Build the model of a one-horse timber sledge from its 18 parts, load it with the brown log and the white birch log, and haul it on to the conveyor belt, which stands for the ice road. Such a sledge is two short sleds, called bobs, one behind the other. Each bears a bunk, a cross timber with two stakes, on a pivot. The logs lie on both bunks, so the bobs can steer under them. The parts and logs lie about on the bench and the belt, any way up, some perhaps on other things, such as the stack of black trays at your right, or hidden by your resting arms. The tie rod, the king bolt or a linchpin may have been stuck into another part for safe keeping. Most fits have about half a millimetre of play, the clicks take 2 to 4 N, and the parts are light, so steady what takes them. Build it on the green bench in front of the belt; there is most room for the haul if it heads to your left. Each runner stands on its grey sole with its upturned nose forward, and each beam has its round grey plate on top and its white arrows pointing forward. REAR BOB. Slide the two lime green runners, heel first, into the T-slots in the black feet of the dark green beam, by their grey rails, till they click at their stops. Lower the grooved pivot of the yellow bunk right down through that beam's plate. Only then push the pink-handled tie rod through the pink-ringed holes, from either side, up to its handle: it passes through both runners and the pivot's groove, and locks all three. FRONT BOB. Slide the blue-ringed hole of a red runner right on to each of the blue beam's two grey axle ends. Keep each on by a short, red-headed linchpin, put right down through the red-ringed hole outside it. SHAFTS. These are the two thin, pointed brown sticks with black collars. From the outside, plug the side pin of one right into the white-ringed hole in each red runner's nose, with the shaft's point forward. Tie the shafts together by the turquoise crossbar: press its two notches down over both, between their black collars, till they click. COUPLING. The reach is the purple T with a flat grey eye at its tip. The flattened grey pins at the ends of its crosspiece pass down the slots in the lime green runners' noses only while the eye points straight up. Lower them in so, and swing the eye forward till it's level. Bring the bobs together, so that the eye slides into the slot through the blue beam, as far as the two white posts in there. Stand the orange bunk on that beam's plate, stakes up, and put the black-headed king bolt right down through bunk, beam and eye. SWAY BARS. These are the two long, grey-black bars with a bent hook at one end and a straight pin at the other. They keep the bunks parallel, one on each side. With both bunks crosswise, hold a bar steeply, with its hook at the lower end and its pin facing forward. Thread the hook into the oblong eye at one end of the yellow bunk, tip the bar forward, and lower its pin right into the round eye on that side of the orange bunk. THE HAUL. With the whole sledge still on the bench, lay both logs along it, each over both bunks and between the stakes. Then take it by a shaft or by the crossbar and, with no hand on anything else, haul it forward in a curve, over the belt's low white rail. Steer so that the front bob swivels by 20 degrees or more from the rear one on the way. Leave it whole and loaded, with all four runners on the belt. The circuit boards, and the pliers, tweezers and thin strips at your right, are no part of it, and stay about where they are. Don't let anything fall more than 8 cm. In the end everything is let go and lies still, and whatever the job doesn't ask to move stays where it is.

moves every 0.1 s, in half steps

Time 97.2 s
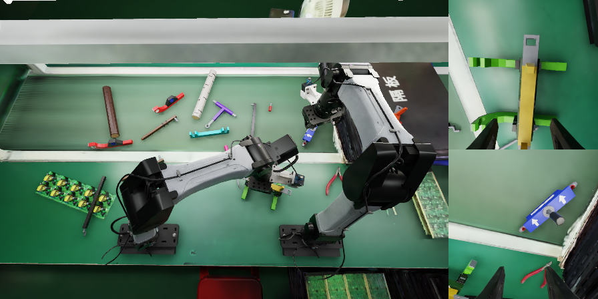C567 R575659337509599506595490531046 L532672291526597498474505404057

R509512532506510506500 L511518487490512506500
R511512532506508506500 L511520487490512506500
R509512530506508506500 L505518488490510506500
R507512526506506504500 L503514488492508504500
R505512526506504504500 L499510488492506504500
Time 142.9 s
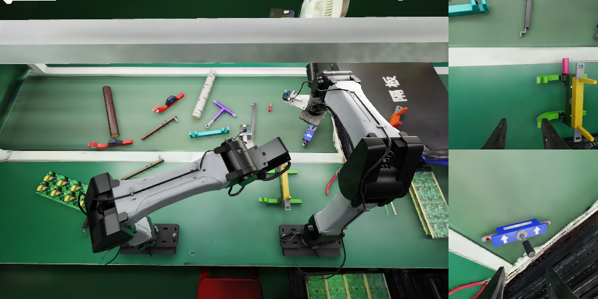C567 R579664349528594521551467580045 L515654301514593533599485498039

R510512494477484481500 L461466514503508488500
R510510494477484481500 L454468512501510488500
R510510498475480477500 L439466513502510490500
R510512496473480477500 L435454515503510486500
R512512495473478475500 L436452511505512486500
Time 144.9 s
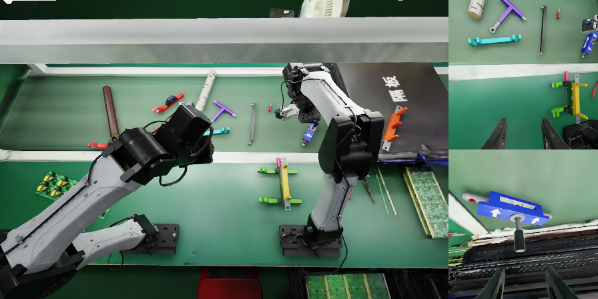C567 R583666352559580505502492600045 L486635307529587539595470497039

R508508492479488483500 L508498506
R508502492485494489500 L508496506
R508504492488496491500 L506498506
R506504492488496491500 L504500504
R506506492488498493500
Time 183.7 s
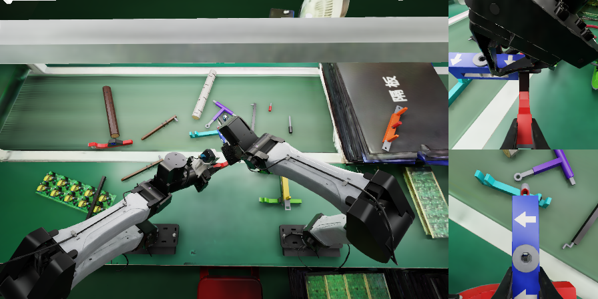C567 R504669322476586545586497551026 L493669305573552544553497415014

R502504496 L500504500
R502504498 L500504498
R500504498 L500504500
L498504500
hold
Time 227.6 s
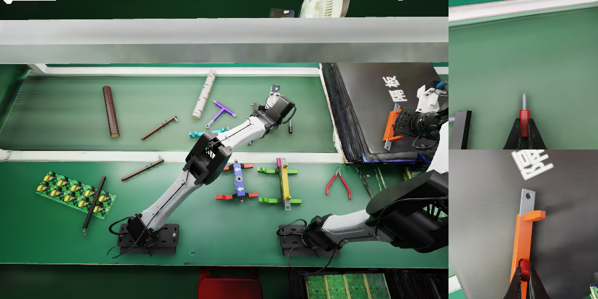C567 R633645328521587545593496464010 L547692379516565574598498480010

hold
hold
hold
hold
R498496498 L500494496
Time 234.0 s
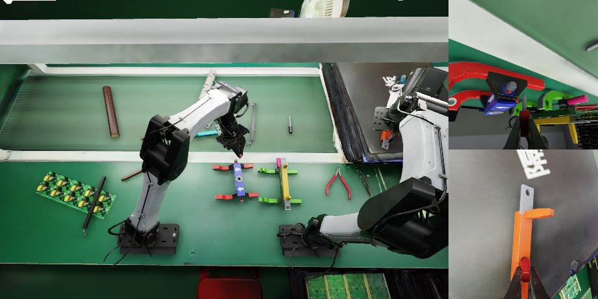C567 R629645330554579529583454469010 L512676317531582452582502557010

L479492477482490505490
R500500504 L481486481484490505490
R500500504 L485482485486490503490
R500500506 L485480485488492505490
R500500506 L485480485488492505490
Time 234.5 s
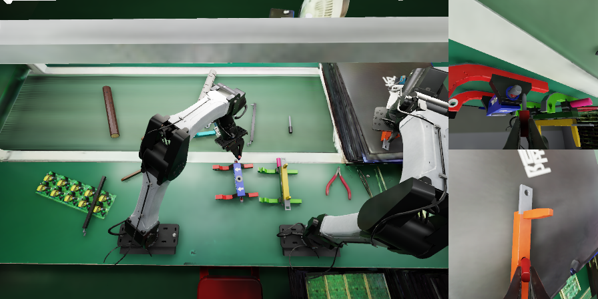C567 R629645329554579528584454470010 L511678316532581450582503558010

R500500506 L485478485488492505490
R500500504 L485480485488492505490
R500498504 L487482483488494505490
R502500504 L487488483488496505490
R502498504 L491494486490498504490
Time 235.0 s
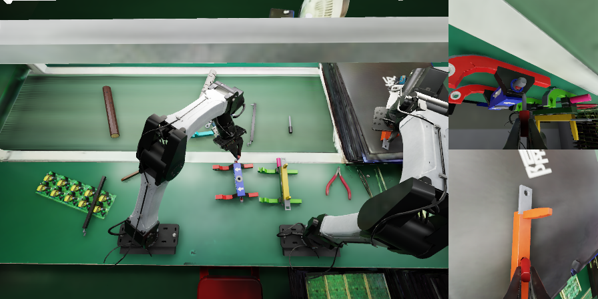C567 R629645330553579529584455470010 L510675314533579449580506560010

L494498490494498504490
L498500496
hold
hold
hold
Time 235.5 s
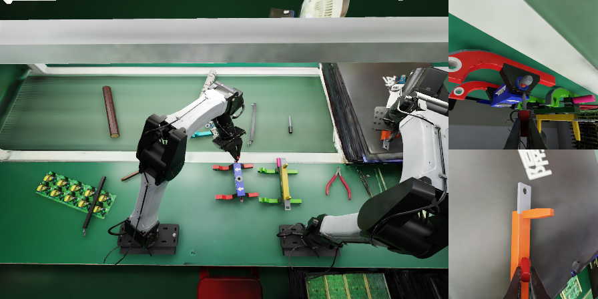C567 R629645330553579529584455470010 L509675313532579447579509560010

hold
hold
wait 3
L502506504
L502508506502500496490
L500512504
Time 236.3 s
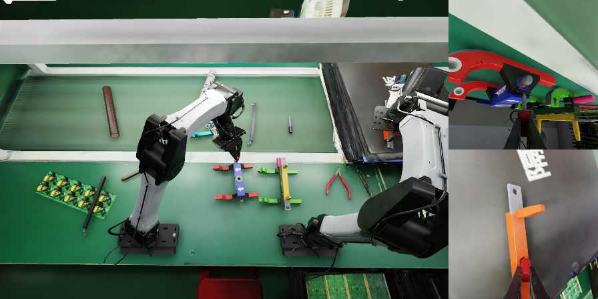C567 R629645330553579530584455470010 L509675313532579447579509560010

L498514504
L500510506
L502504508
L502502508
L502502506
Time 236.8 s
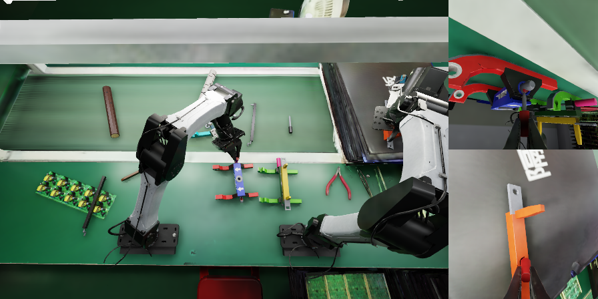C567 R629645330553579530584455470010 L509677313532578447579509561010

L502502506
L502500506
L502498504
hold
hold
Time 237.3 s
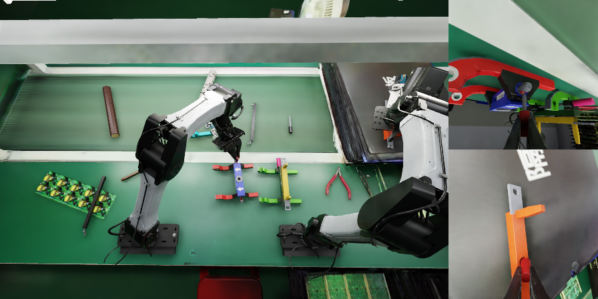C567 R629645330553579530584455470010 L509677314533578447579507561010

hold
hold
R496504500
R496504500
R498504500
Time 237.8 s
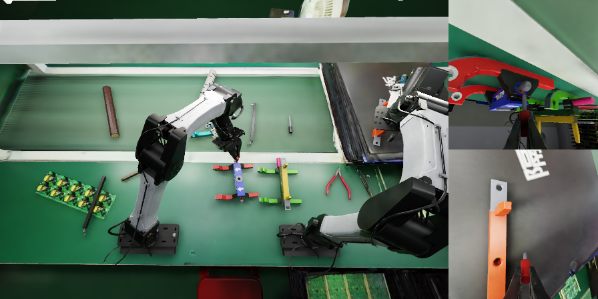C567 R630644330554579529583454469010 L509677314533578448579507561010

L498502502
R498504500 L496504504500500498490
R498504500 L496506504
R498504500 L498508502
R498504500 L502508498
L506506496
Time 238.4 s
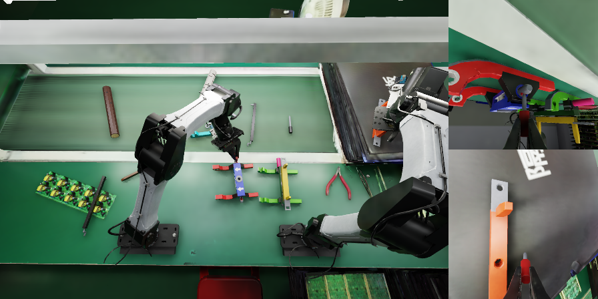C567 R629645330553579529584455470010 L508677314534578447579506561010

L506504496
L508502496
L508502494
L506504494
L502504498
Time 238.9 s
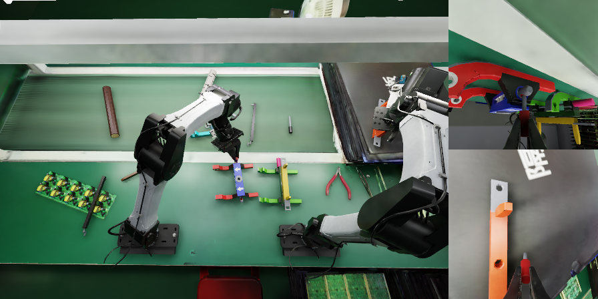C567 R629645330553579529584455470010 L508678314535578448579506561010

L500506500
L500506504
L500508504
L500508502
L500508502
L502508502
L502508502
L502508502
L502506502
L502508502
L502506502
L500506502
L500506502
L500506502
L500506502
L500508500
L498508500
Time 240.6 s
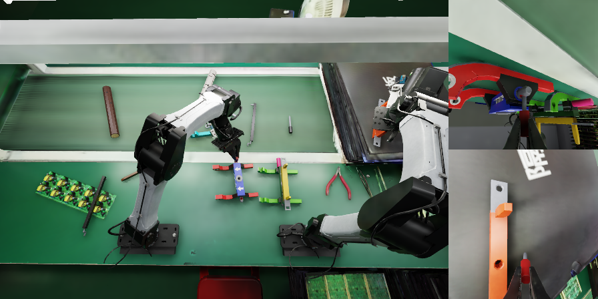C567 R629645330554579529584455470010 L509678314535578448579505561010

L498506500
L498504500
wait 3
L500508502
L502516504502500498490
L500520502
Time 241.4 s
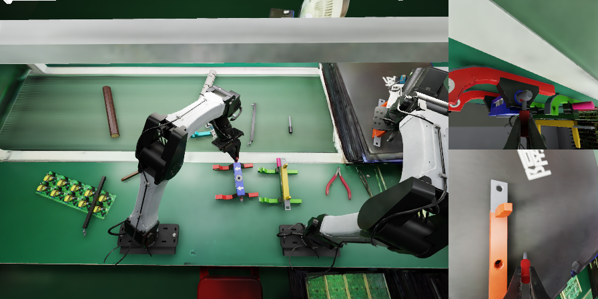C567 R629645330554579529584455470010 L509680315535578448579505561010

L498522500
L494524496498502500490
L494520496
L496516494
L496510494
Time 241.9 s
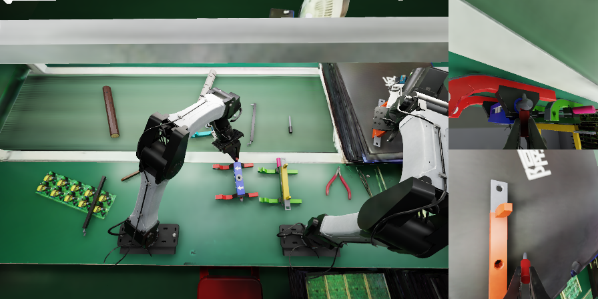C567 R629645330554579529584455470010 L509682315535578448580504560010

L496506494
L498502494
L498502494
L498502494
L498502494
L498502494
L498502494
L498502494
L496502496
L496502496
L498502496
L498502494
L498502494
L498502496
L496502498
L496502500
L496502500
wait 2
L494500494498500502514
L492498490496502502509
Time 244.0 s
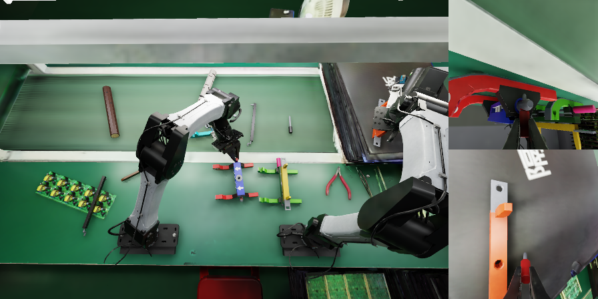C567 R629645330554579529584455470010 L508682314535577447579506560015

L486488499496502504507
L490472510
L495462522500498496500
L497456532502496494500
L499464528502496494500
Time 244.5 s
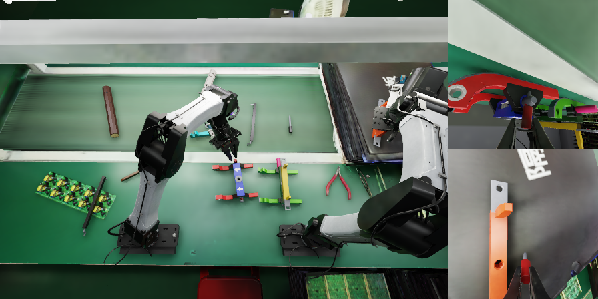C567 R629645330554579529584455470010 L506680316533578447580507560019

L501474518
L504484506
L506486506
L506486508
L508486508
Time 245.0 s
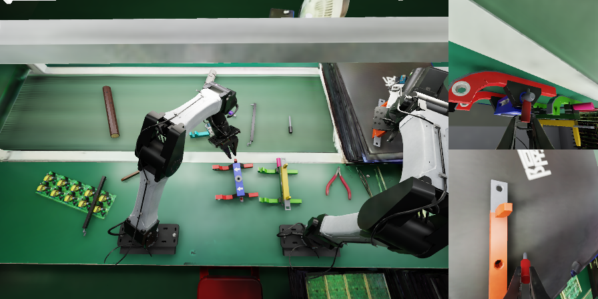C567 R629645330554579529584455470010 L505679317533578447580507560019

L506488508
L506490506
L504494502
L504496500
L504496500
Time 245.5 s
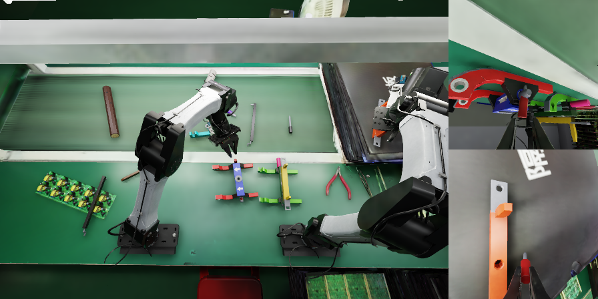C567 R629645330554579529584455470010 L506677317534578447580506560019

hold
hold
hold
hold
hold
R512474499514502489491
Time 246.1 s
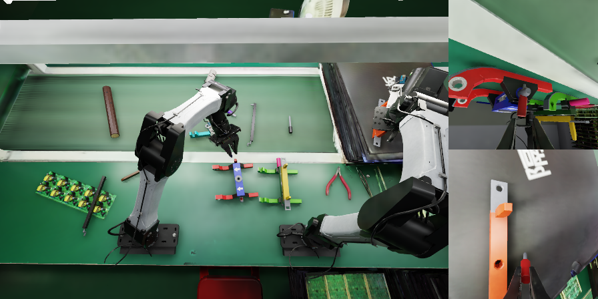C567 R629645330554579530584455469010 L506677317535577447580505560019

R524448499527502481491
R499442488531504481491
R475440483529504483491
R446458492520500491491
R430478505512498497491
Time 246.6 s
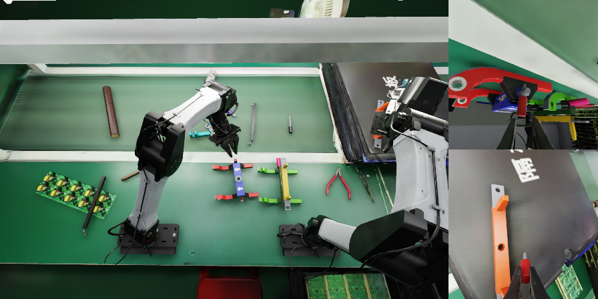C567 R624639326558572539581454464010 L506677317535577447580505560019

R422498509504498504491
R444506502
R444508497496502506491
R440504493498502506491
R424506495496498508491
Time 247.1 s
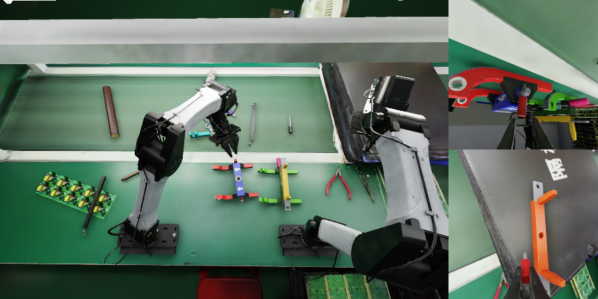C567 R608642328552575540585457469010 L506677317535577447580505560019

R442502493
R444506491498502506491
R439510487496502506491
R423514487496498508491
R443508489498500506491
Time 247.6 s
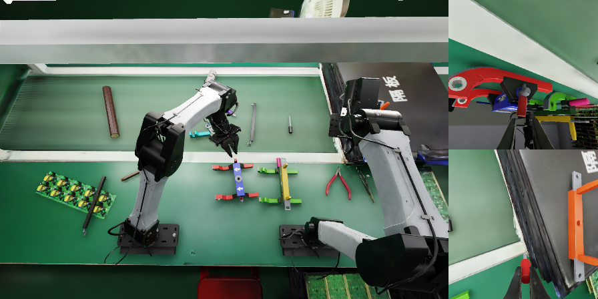C567 R593645327545580540589462476010 L506677317535577447580505560019

R447512484496500506491
R443514481496500508491
R425518479496498510491
R443512483496500508491
R445514482496500508491
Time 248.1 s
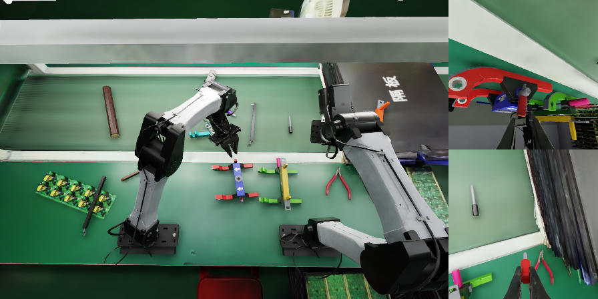C567 R580649324539584538592466481010 L506677317535577447580505560019

R439518481496500510491
R423526477495496512491
R441520481496498510491
R441520481495498512491
R435520481495498512491
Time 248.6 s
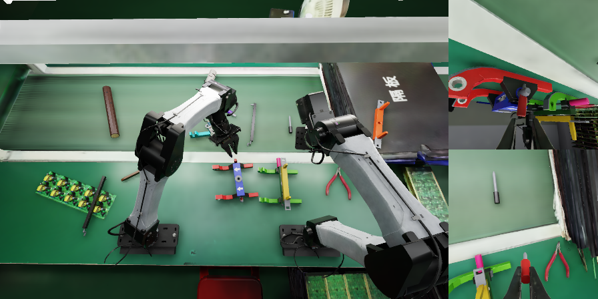C567 R567653320532587537595472486010 L506677317535577447580505560019

R419526478493494514491
R437524481492496510491
R441528479490498510491
R437530477490498510491
R423534471489496513491
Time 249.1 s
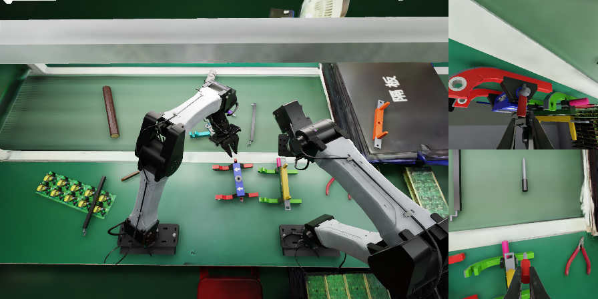C567 R553658316523591535597478493010 L506677317535577447580505560019

R439528479490498510491
R441526473490500510491
R438524467490498510491
R426528457490496510491
R444524466490498508491
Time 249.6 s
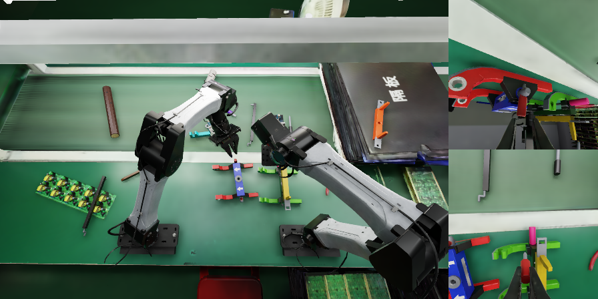C567 R540663309515594531599485499010 L506677317535577447580505560019

R448524460490500508491
R448522454490500508491
R437524443490498510491
R450518456492500508491
R454518454492502508491
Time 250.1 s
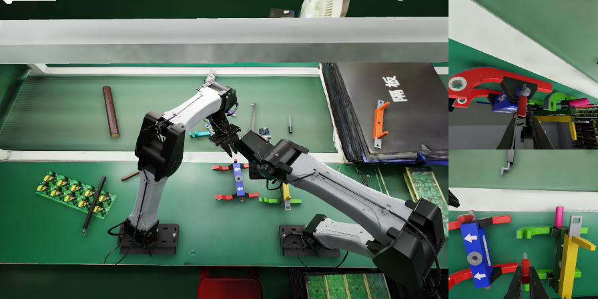C567 R530666300508596527600490503010 L506677317535577447580505560019

R452516448494500508491
R441520435492496510491
R456514450494500508491
R454512454496498510491
R452510456496496510491
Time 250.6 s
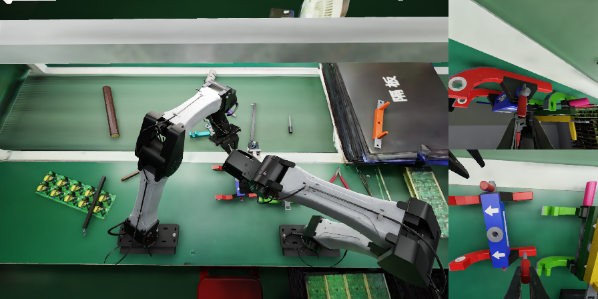C567 R520669289502597523600496507010 L506677317535577447580505560019

R448512452496494510491
R452510460498494508491
R465510472498498506491
R479518479498498502491
R489522482
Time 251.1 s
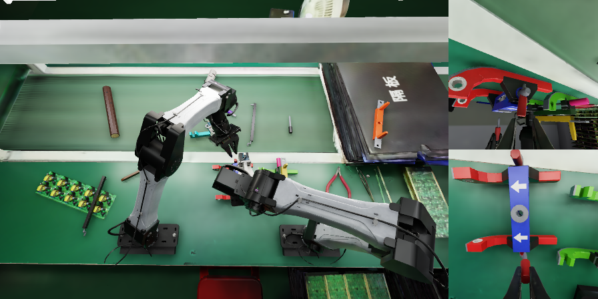C567 R514671281497597522599501512010 L506677317535577447580505560019

R493524484498498496491
R491520486
R492518490498498496491
R494518490
R496518490498498496491
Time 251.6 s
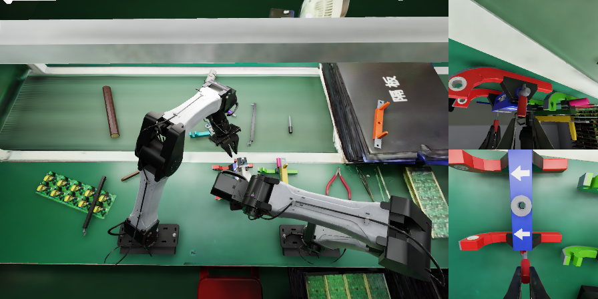C567 R513674279498598521599500513010 L506677317535577447580505560019

R496516490
R496512492
R496508496
R496506498
R496504498
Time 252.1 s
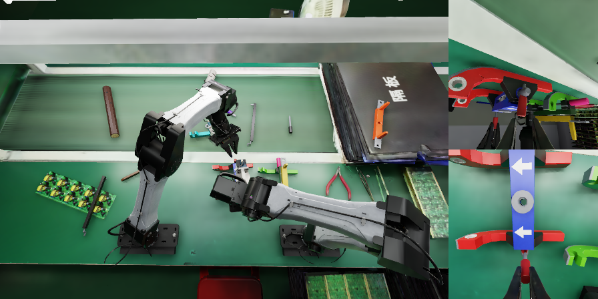C567 R513676278498598520599499513010 L506677317535577447580505560019

R498504498
R498504498
hold
hold
hold
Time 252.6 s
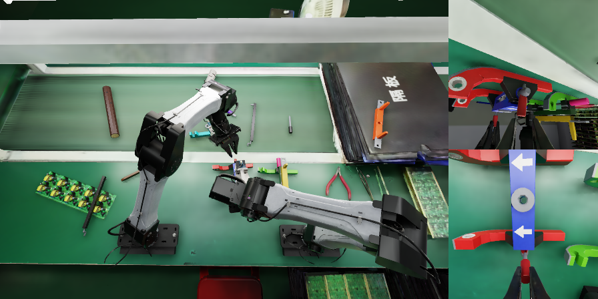C567 R513677278499598520599498513010 L506677317535577447580505560019

R498496502
R498496502
R498496502
R498496502
R498498506498498498491
R496498510494498496491
R496498508494498496491
R500498504
R504498500
R504498500
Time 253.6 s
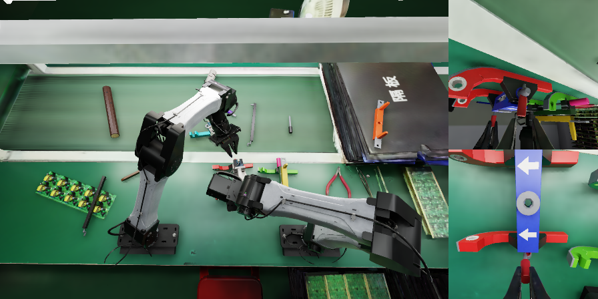C567 R511677278500598519599497514010 L506677317535577447580505560019

R504498502
hold
hold
hold
hold
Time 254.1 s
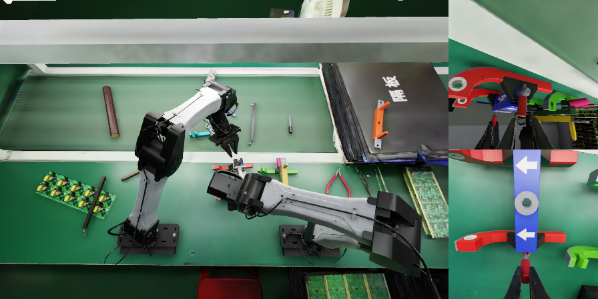C567 R512677278500599517599497515010 L506677317535577447580505560019

hold
R498502500
R498504500500502498491
R498506500
R498508500
R500512500
R502514500
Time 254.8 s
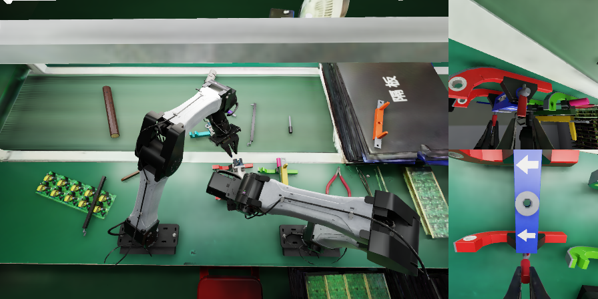C567 R512677279501599517599496515010 L506677317535577447580505560019

R504512500
R504512498
R506512498
R506512498
R506512498
R506512498
R506512498
R506510498
R506510498
R506510498
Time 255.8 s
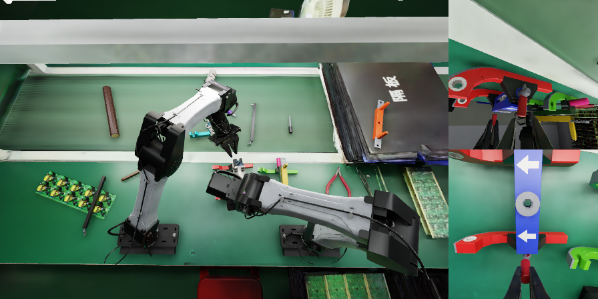C567 R512677279501599517599497515010 L506677317535577447580505560019

R506510500
R506510500
R506510498
R506510498
R506510498
R506510500
R506504498500500494491
R506498496500500492491
R504496498500500494491
R502492502
R502494502
R502494502
R502494502
R502494502
R502494502
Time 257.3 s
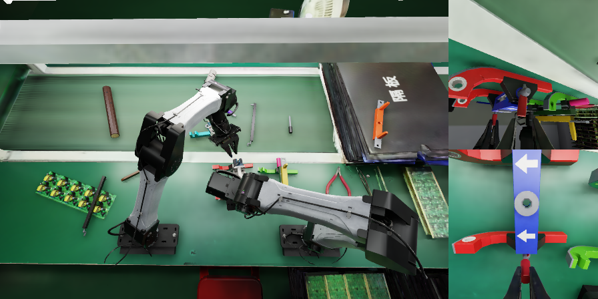C567 R512677278502599516599496514010 L506677317535577447580505560019

R500492502
R496490504
R494492504
R498496502
hold
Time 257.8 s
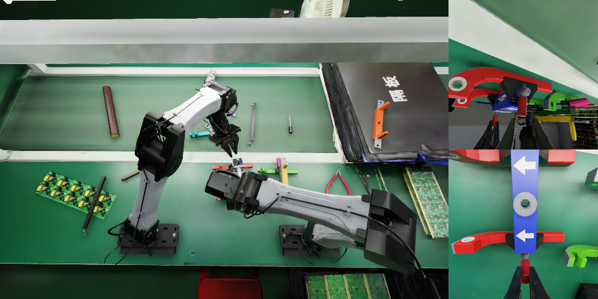C567 R512677279503599517599494514010 L506677317535577447580505560019

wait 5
R498500496
R498500494
R498502494
R500506496498500500491
R500506502
